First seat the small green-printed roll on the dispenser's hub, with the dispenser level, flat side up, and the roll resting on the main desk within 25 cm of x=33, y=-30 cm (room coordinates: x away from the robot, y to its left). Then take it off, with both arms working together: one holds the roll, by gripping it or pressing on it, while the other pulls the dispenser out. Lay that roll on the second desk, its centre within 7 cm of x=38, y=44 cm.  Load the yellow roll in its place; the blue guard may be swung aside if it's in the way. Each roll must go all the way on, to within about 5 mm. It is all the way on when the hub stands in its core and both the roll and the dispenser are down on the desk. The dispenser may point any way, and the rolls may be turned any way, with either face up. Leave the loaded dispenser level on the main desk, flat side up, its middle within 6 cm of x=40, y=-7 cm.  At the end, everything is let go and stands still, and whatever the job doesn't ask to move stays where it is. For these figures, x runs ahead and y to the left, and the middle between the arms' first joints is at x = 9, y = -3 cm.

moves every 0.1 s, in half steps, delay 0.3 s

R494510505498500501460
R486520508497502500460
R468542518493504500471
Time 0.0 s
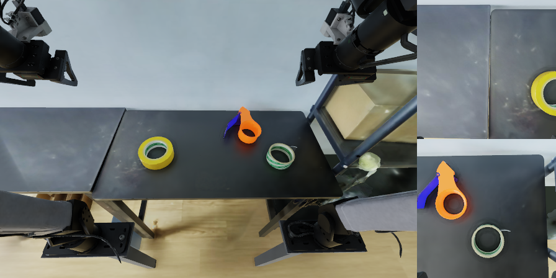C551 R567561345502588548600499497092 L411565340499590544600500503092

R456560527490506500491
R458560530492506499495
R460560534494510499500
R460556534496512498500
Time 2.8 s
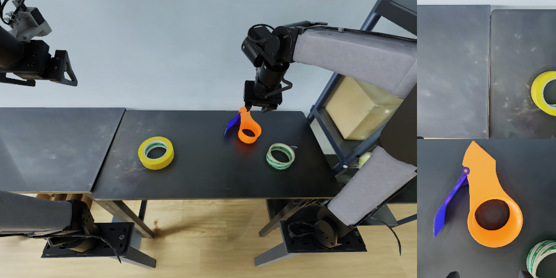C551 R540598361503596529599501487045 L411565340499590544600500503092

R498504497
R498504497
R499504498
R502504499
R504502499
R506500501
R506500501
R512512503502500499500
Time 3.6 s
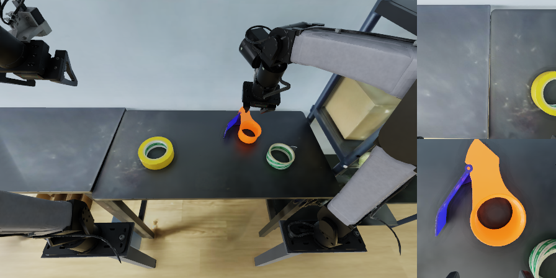C551 R539599361503596528599501487045 L411565340499590544600500503092

R517522507504500502500
R530548511506496508500
R541560515511494515500
R538544522515492521500
R527534530522488526500
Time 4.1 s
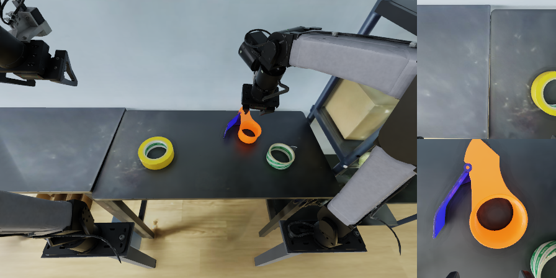C551 R540604360503596527599500487045 L411565340499590544600500503092

R515532538525484528500
R513536535524484527500
R509538533522486524500
R499528533522486521500
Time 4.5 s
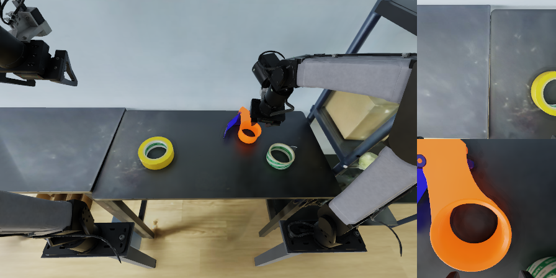C551 R548617361497596529599507488045 L411565340499590544600500503092

R494522529520488518500
R493514525517490513500
R494514519513492511500
R496518515509494509500
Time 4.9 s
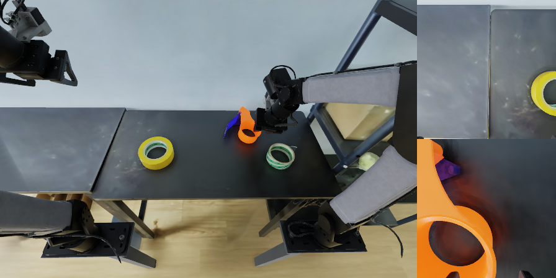C551 R551625363489594534599514491045 L411565340499590544600500503092

R497524510505494506500
R499524506504496505500
R501522504504496505500
R501516504504496505500
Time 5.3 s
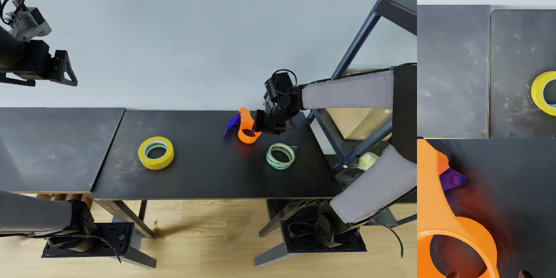C551 R551628364486592537598517493045 L411565340499590544600500503092

R501516504501496504500
R501518504501496504500
R501514502
R501510502
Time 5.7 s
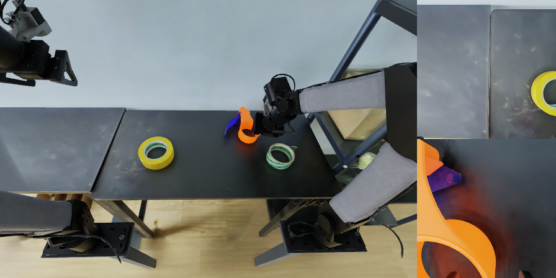C551 R551631365486591538598517494045 L411565340499590544600500503092

R501504502
R501504502
R503504500
R503504500
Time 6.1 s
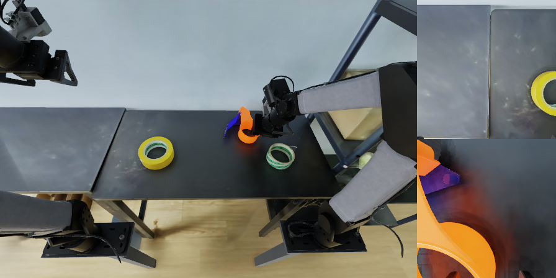C551 R551632365486591538598518494045 L411565340499590544600500503092

R503504500
R502504499
R502506499
R502506499
R502504499
R502504499
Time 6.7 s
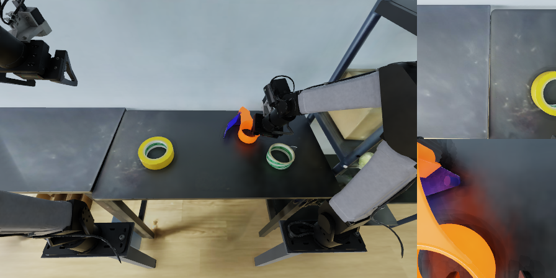C551 R551632365485591538598518494045 L411565340499590544600500503092

hold
R500504497
R500504497
R500506497
R500506497500498503460
R500506497500498503460
R504508495498498501477
R504508492497498500489
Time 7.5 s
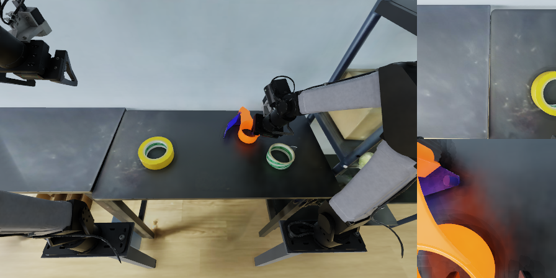C551 R550632366484591539598519495023 L411565340499590544600500503092

R504502492497498500489
R504496492497498500489
R504474492
R503454490497500500490
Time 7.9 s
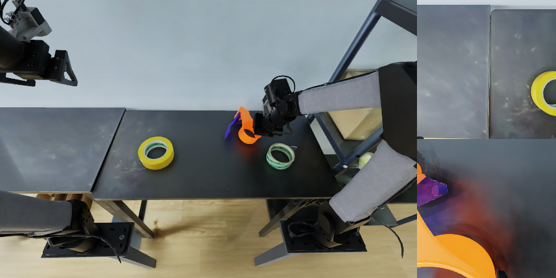C551 R550632366484591539598520495012 L411565340499590544600500503092

R499440481497510500490
R493426480503520500490
R485430476507534503490
R478442474511544502490
R481460467508554501490
R490474458507560500490
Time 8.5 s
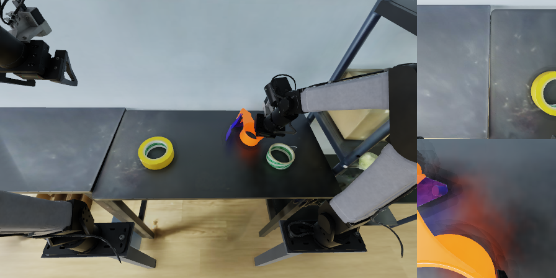C551 R550628361487593535598518488012 L411565340499590544600500503092

R498484452504564499490
R499484451506566498490
R502484454507566500490 L504500499
R504484458509564499490 L507502500
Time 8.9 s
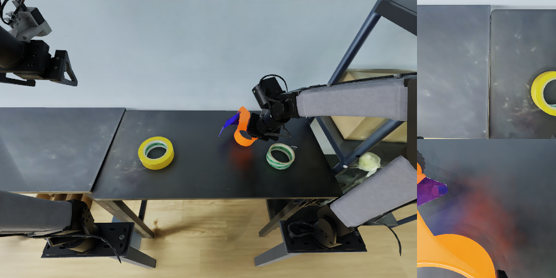C551 R544626354495592538593518468012 L411565340499590544600500503092

R510496466508556497490 L529508496504504499500
R514508475508548497490 L553516491507506500500
R519516486506534495490 L574520486510508500500
R521526492505522494490 L580512484516506501500
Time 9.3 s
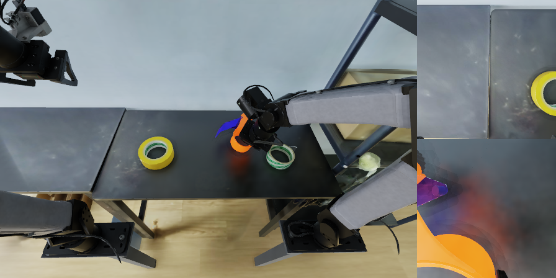C551 R541627347505593538581518445012 L412566340500590544600499503092

R518528497507514493490 L576508489520502500500
R511518505508508494490 L573510492519498499500
R505508511509506496490 L571514496519496499500
R505506511509504496490 L571512496519496499500
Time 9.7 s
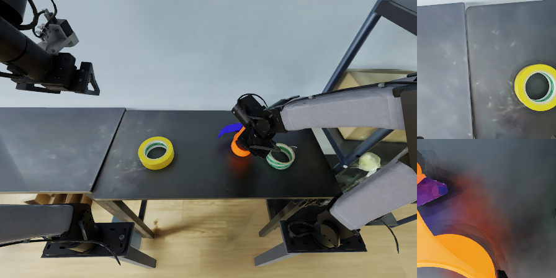C551 R543631344510593536574517435012 L427571337505589546600499491092

R509506509509504496490 L543506501516494498500
R509506506506504495490 L541502502518492497500
R510506503505504494490 L548504502519494499500
R511506502504504495490 L570512494519500499500
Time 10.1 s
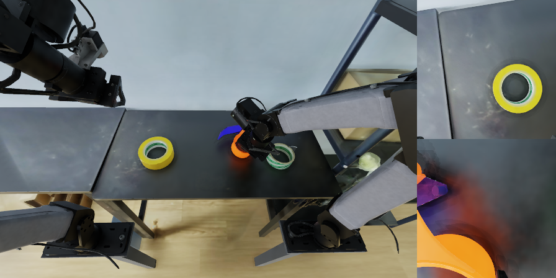C551 R542632345510592537574519435012 L441575335509587549599499484092

R511506502504504495490 L548504498516496498500
R511506502504504495529 L544504503518492497500
R511506502504504495529 L550504504519492496500
R513506501504504495523 L568512498519498496500
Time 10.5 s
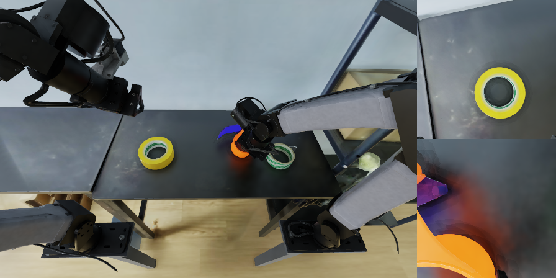C551 R542632345509592538573519435012 L452578333511584552598500480092

R512502499503502493500 L547508503516496495500
R509490499 L547508508516494495500
R507480500 L557512508516496495500
R506472498 L576520502518500497500
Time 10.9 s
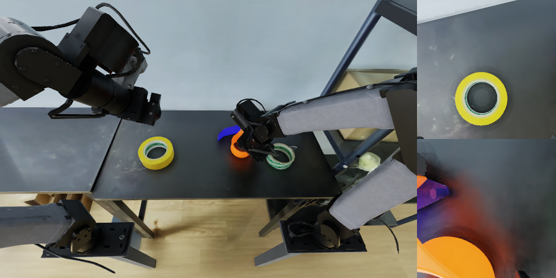C551 R542633345510592539573520434040 L462580331515581557597500476092

R504472499 L552514504513496498500
R501450502 L551514505515496497500
R500428503 L557514503516496495500
R497408507502500499500 L574522496518500494500
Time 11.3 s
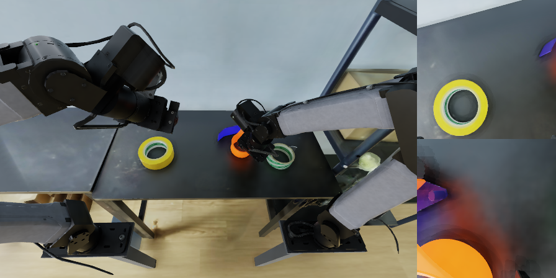C551 R543633345511591539573519434040 L472584330518578560596500472092

R501422502 L553518501515498497500
R500422500494500495530 L550516504515496494500
R500420497489500491530 L554516500517498493500
R492404503486500491516 L573524492518502494500
